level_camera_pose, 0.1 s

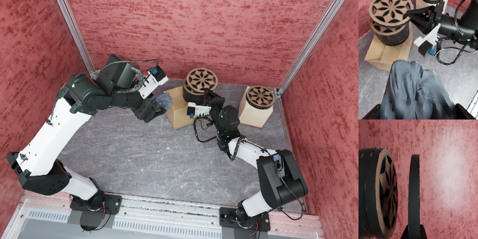R 134 633 575, -31 -10 95, 3 -100 -9, 9. L -59 514 411, 60 69 41, 57 0 -82, 74. Camera 904, 2 83 56, 100 -3 0
R533658394469490595503400491009 L485628353560569541557500418074

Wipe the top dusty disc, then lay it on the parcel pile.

R532665394467500594500400500000 L485628353560569541557500418032
